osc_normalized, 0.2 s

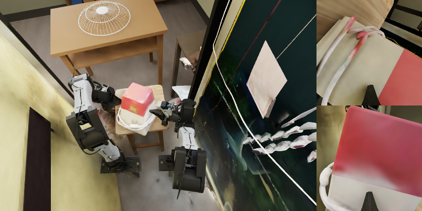R 224 -19 167, 32 95 -8, 95 -31 3, 0. L 277 127 177, 12 -74 -66, 52 -52 67, 0. Camera -133 -47 913, 46 -1 -89, -3 -100 -1

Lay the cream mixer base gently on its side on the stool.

[0.114, -0.062, 0.016, 0.017, -0.003, -0.060, 1.00, 0.126, -0.074, 0.015, -0.096, 0.006, -0.038, 1.00]
